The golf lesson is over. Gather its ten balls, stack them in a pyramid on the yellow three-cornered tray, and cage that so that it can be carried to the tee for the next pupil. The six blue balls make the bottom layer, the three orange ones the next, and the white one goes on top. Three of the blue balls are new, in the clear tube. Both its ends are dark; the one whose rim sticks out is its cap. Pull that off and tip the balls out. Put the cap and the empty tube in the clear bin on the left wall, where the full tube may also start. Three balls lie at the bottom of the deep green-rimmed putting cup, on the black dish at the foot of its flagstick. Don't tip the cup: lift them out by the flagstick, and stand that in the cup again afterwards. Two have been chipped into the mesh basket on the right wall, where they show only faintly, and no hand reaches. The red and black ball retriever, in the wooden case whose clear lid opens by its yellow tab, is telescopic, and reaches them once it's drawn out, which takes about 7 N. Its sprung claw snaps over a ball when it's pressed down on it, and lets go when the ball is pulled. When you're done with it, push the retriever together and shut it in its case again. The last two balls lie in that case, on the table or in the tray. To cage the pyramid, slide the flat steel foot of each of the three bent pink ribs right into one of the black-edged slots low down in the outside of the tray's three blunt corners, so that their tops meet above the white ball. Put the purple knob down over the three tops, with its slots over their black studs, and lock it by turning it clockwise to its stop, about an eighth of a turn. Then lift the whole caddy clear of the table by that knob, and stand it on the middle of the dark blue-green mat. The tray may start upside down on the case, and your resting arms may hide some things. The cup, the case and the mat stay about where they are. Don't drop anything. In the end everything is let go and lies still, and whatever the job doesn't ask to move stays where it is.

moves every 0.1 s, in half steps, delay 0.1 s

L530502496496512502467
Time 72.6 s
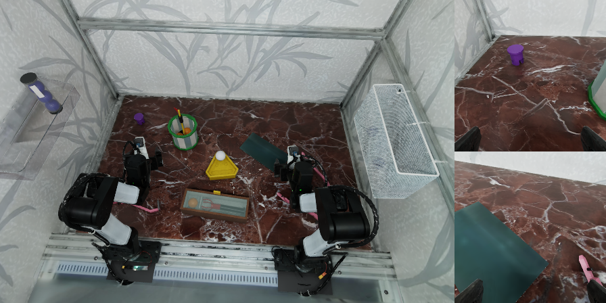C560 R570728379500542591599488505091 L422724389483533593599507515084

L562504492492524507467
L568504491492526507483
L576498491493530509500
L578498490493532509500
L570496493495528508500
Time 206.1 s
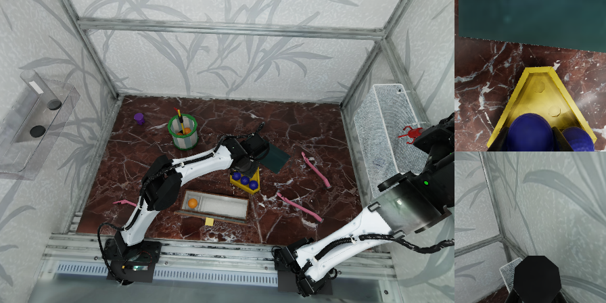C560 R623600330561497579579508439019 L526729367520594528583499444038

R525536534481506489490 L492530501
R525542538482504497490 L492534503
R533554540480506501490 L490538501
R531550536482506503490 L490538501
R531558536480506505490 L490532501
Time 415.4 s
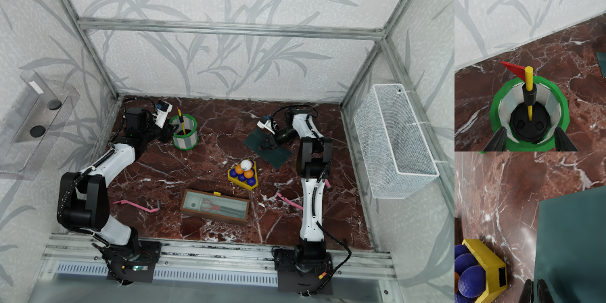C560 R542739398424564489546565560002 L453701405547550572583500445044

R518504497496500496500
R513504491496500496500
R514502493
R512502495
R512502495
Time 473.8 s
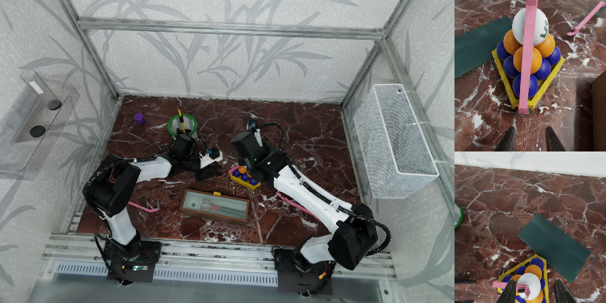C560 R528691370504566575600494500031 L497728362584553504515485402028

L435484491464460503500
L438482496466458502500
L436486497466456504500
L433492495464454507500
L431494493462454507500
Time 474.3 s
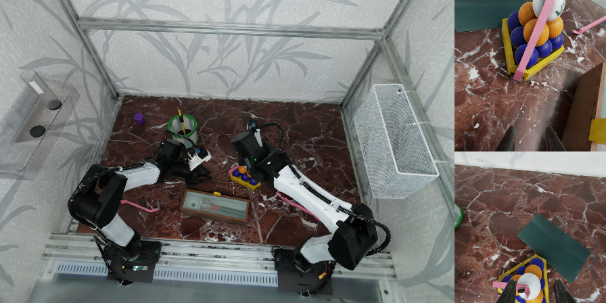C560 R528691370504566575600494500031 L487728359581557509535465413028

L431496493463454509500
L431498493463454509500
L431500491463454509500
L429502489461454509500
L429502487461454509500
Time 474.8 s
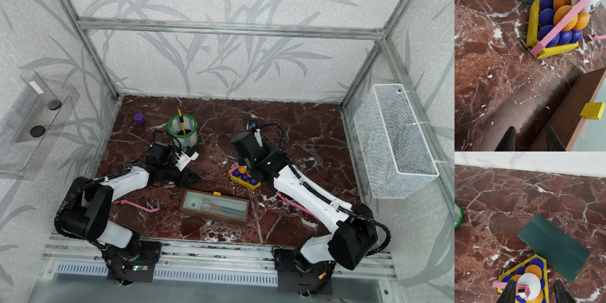C560 R528691370504566575600494500031 L476728356575564514556448435028

L429502485461456509500
L430504481461456511500
L430506479461456511500
L430506479461456511500
L428506479461456511500
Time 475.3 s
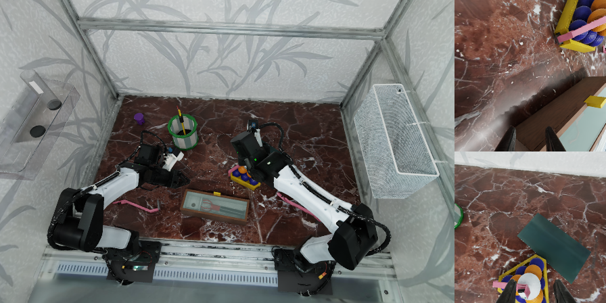C560 R528691370504566575600494500031 L464728353568572514571438466028

L428506477461456511500
L430504477461458511500
L432500479463458511500
L433498483463458511500
L433494485465458511500
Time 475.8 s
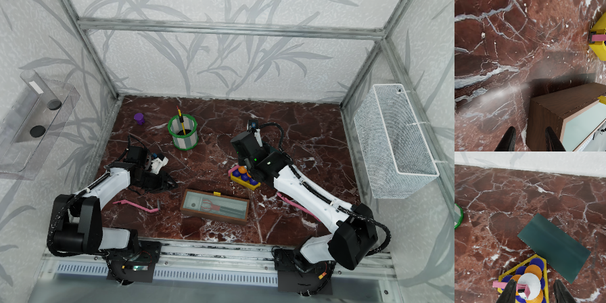C560 R528691370504566575600494500031 L452731348561578509579438503028

L433494485465460511500
L432496481463460513500
L434500477461460513500
L434502475459460513500
L432502473457460511500
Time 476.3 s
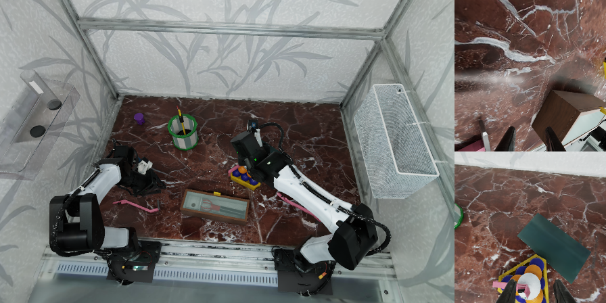C560 R528691370504566575600494500031 L441730346556583506577446535028

L432502473457460511500
L432502471457460513500
L435502467457462513500
L435500467457462513500
L435500465455462513500
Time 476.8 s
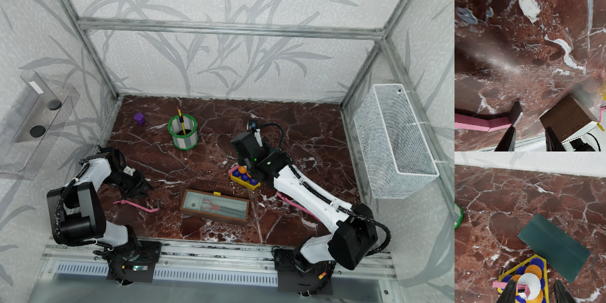C560 R528691370504566575600494500031 L429731343551586497565464567028

L435500465455460511500
L454498469465472511500
L458496469467474510500
L460496469469476508500
L458496471469474508500
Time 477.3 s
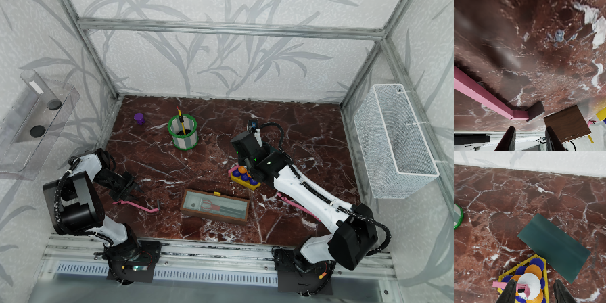C560 R528691370504566575600494500031 L421732340550586490554478581028

L468496472474482508500
L474494474476484508500
L476492474478486506500
L472494476478484506500
L474494476478484506500
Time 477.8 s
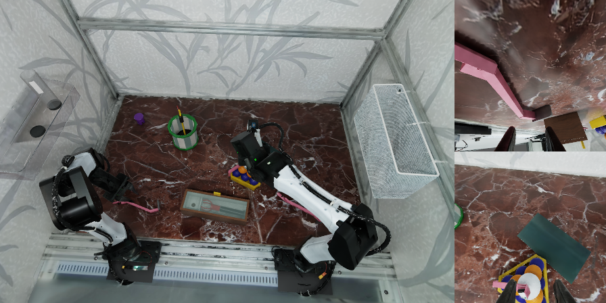C560 R528691370504566575600494500031 L416733339549586486546488588028

L476492474478484506500
L476492474478484506500
L480492475480488505500
L486492479484492505500
L491492481488496505500
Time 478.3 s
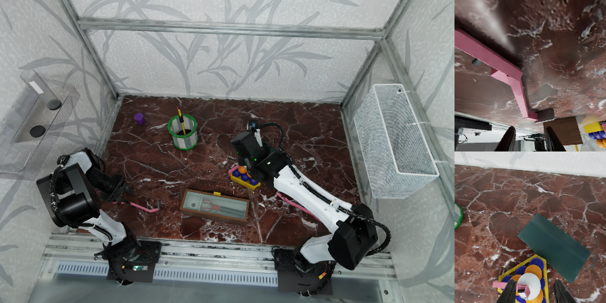C560 R528691370504566575600494500031 L414733338549586484541494591028

L493490480488496503500
L493490480490496503500
L493490480490496503500
L495492484492496503500
L497494488494498502500
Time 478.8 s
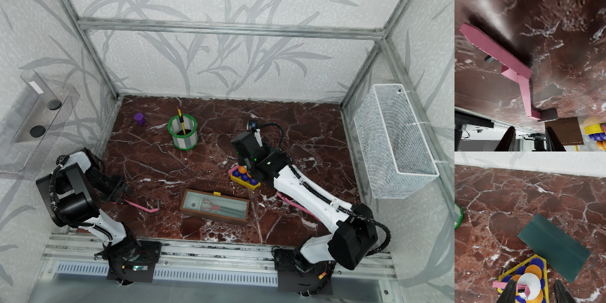C560 R528691370504566575600494500031 L413732336548585481539498592028

L498496494
L498496498
hold
L500498504
hold
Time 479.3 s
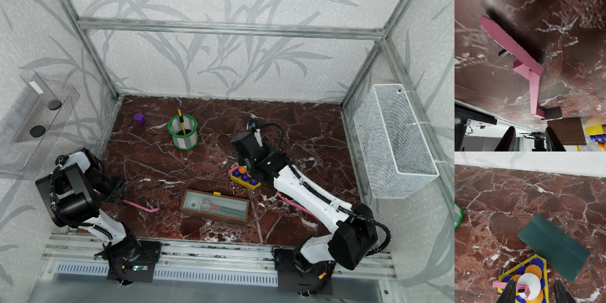C560 R528691370504566575600494500031 L413732335548585479539500592028

hold
hold
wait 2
L514518497502498500500
L524532494502496500500
L531542492502494498500
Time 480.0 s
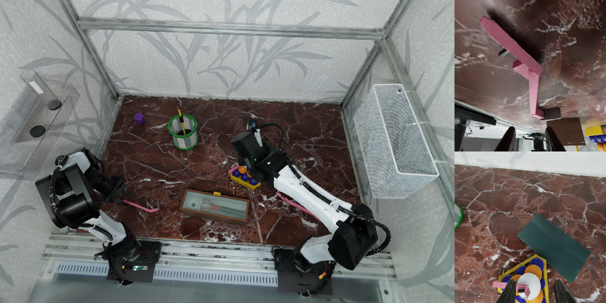C560 R528691370504566575600494500031 L414734334548586480538501593028

L532540496502494498500
L522532504506494500500
L519528507506496500500
L516526505506496500500
L516526503
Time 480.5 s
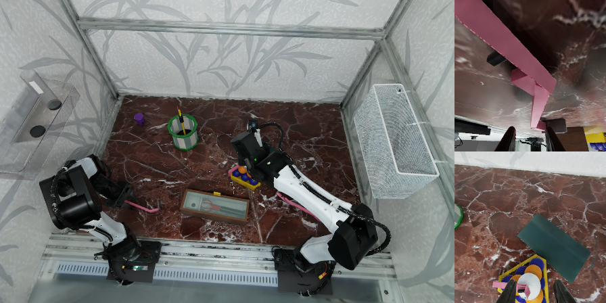C560 R528691370504566575600494500031 L417738333548586481535500594028

L516526501
L516524501
L516524501
L514520501
L512516501
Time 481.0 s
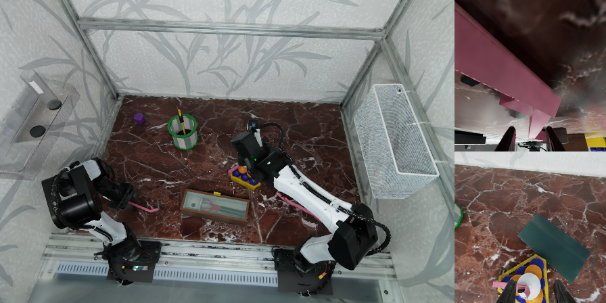C560 R528691370504566575600494500031 L419741333547586483535500594028

L510512499
L510512497
L510510497
L510510495
L508508497
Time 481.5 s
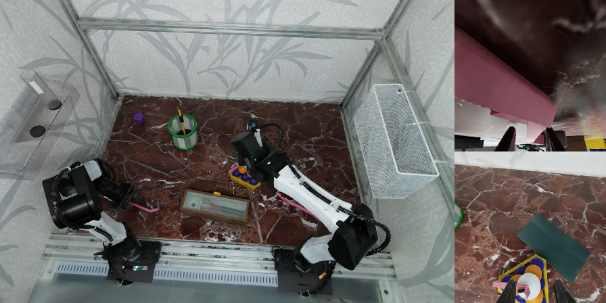C560 R528691370504566575600494500031 L420742333548586484535499594028

L506506498
L504504500
L502504498
hold
L502502498
L502502498
L502502498
L502502498
L502502498
L502502498
hold
L502502498498500498472
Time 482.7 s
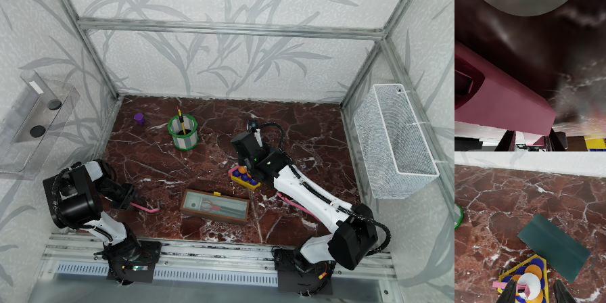C560 R528691370504566575600494500031 L420742333548586484534499594028

L502502498498500498472
L502502498498500498490
L500504498498500500493
L502504498498500500493
L500504498498500500493
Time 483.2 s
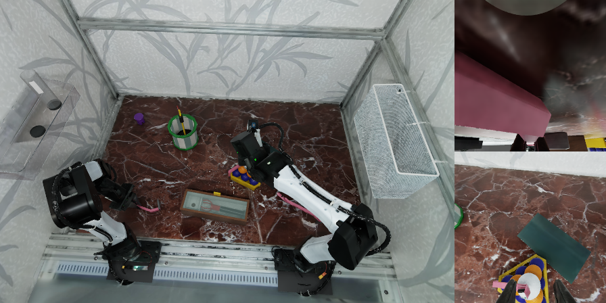C560 R528691370504566575600494500031 L420742333548586484534498594008

R526486502498498500500 L504480500500502500493
R552470502494494502500 L508456499502506500493
R570458503492490503500 L510436501504508500493
R576446495496484504500 L519428509512514501493
R567442489498478506500 L527432514520518501493
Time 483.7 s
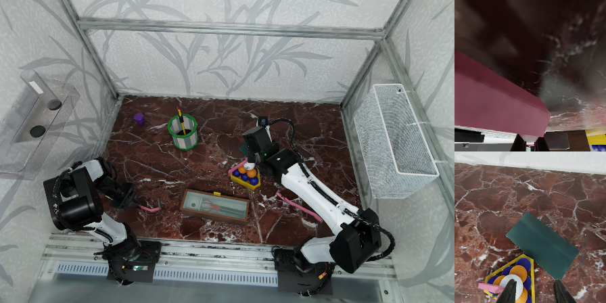C560 R541688372504569573600494499031 L422737334547587484539496592008

R563444487498476504500 L535442512520522499493
R561450486498476504500 L537448511522524498493
R559452484500476502500 L537450517524526500493
R559452484502476502500 L535452520528526502493
R559446482502478504500 L536452524530526502493
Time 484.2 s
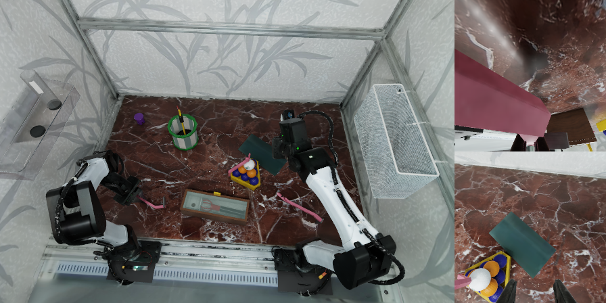C560 R557682371500570571600495504031 L429731336544589487553486584008

R557442482504478504500 L536454524530524502493
R555442482504480504500 L536454527530524502493
R525456484504480502500 L544450533536528501493
R499468488504482502500 L551446538542530501493
R481478491504482504500 L557444542546534501493
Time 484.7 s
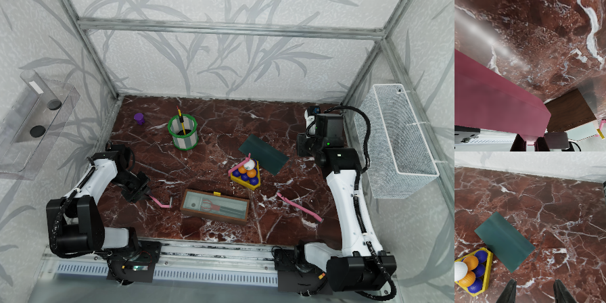C560 R570676369498571570600495508031 L439725338541591492570474566008

R481478493504486504500 L561442546550534500493
R484476495506490504500 L564442550550532500493
R486474497506492504500 L566440549552532500493
R490476497508494503500 L566440551552530500493
R494482498506498502500 L566440553554530500493
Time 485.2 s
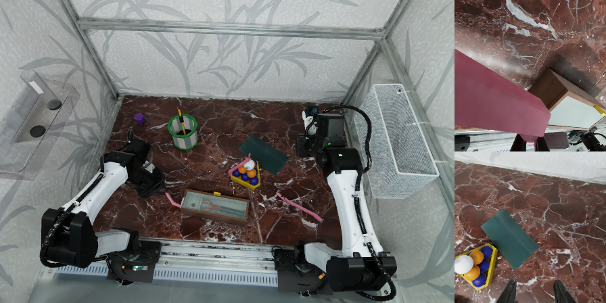C560 R568675368493570571599496513031 L452719340541591499583463541008

R496490498 L568440553556530500493
L570436555558530500493
L574434555558530498493
L578432557560530496493
L580432556560532494493
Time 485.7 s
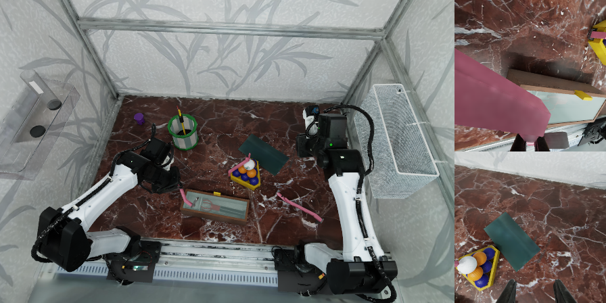C560 R568673368493569572599496513031 L466714343542590509590458510008

L584434556560532494493
R502502502 L586436556562534494493
R504502502 L590436554562534492493
R502502502 L592434552564534491493
R502502502 L596432553563534489493
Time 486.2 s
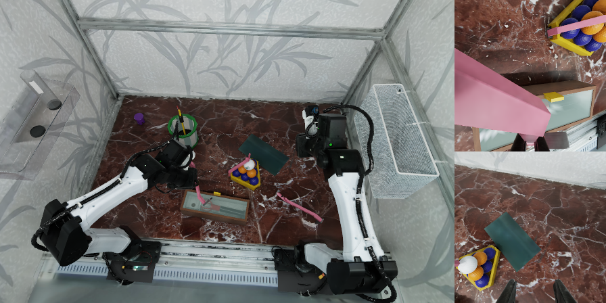C560 R568673368493569572599496514031 L481711344545587519588459477008

L600430551563534487493
L602430551563534487493
L604430549565534485493
L606430549565534485493
L606430547565534483493
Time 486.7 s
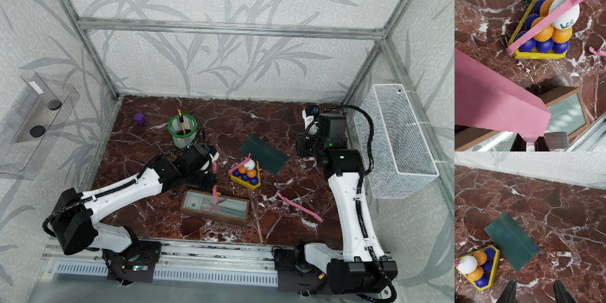C560 R568673368493569572599496513031 L498710345551582526578468446008

L608428546565534483493
L609426544565534481493
L613426542565534481493
L613428542565534479493
L613428542567534479493
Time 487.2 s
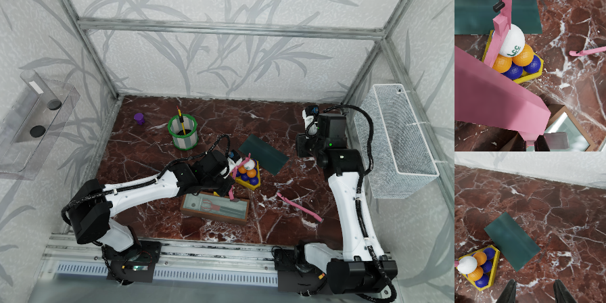C560 R568673368493569572599497513031 L514711345559576529560483421008

L614434548569532479493
L614440554569530479493
L613446560571528479493
L611452564571526479493
L607458565571526481493
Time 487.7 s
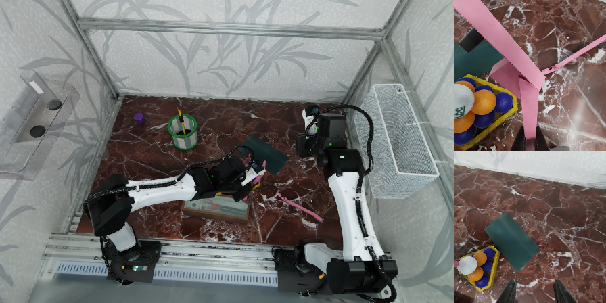C560 R568673368493569572599497513031 L533712343570566526534501406008

L605462565571526481493
L603462565571528481493
L603462565571528481493
L603464565571530479493
L598468555565532481493
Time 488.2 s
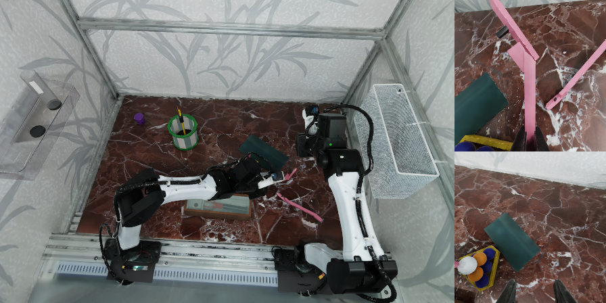C560 R568673368493569572599497513031 L549720348576559527512528405008

L600448553560534476493
L598430551556534470493
L584422546548528470493
L559436540538520473493
L542448533530512476493
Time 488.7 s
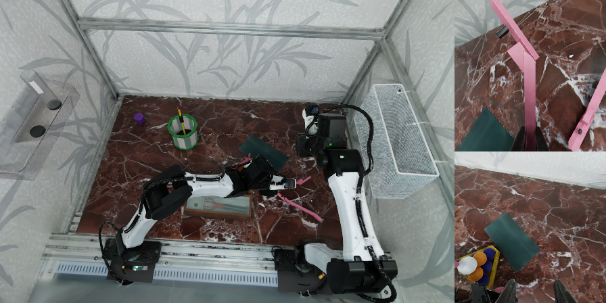C560 R568673368493569572599497513031 L563725352583552522492548413008

L534454530524508476493
L532456530522504476493
L530450532520502476494
L530442532518502475494
L526448532516500477494
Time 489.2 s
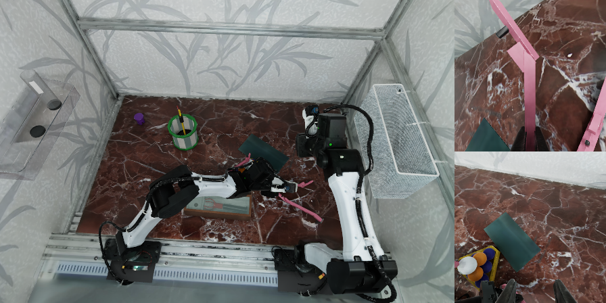C560 R568673368493569572599497513031 L565729352584550521490552415008

L522456530515498479494
L518462531513498481494
L516464531511498483494
L514464529511498485494
L512466529511496485494
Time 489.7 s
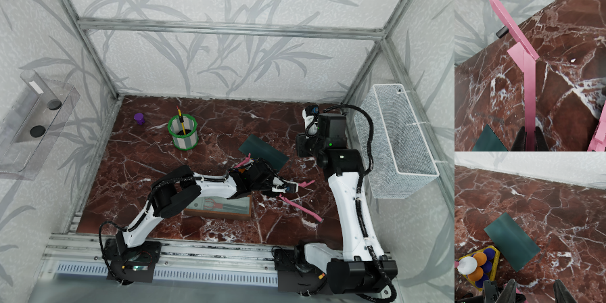C560 R568673368493569572599497513031 L566728352586546520491554417008

L512466529511496487494
L512466529509496487494
L510466527509496487494
L510468525509496489494
L507468520507496489494
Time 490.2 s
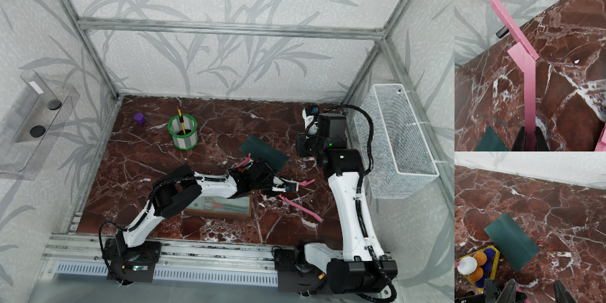C560 R568673368493569572599497513031 L567728354587545522492556417008

L509470513505498492494
L509472507505498492494
L506480504504500494494
L502488502
L500494500
